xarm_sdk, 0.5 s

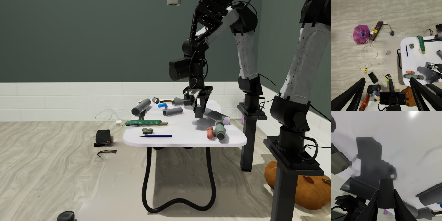R 238 -77 49, -13 -11 -99, 92 -39 -8, 30. L 275 275 315, 47 1 -88, 1 -100 -1, 95. Camera 294 938 319, 7 -96 -26, -100 -8 0
right.set_servo_cartesian([238.2, -76.8, 49.2, -175.6, 8.5, 67.8])
right.set_gripper_position(271)
left.set_servo_cartesian([275.2, 274.6, 314.8, -179.5, -28.2, 0.4])
left.set_gripper_position(850)

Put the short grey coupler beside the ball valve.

right.set_servo_cartesian([278.7, 27.0, 60.6, -174.9, -38.0, 70.7])
right.set_gripper_position(0)
